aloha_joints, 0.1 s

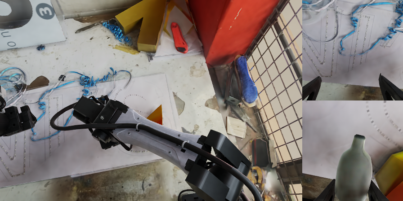R joints 50 104 79 -59 4 36, 237 42 159, 12 6 -99, 25 -97 -2, 46. L joints 19 85 76 -68 7 8, 292 313 238, 25 -4 -97, 17 -98 8, 91. Camera 48 -37 873, 38 -6 -92, -15 -99 0
[0.338, 1.487, 1.326, -1.187, 0.127, 0.145, 0.99, 0.876, 1.810, 1.385, -1.029, 0.070, 0.628, 0.50]

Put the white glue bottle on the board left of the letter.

[0.338, 1.487, 1.326, -1.187, 0.127, 0.145, 1.00, 0.896, 1.870, 1.340, -0.970, 0.080, 0.640, 0.03]
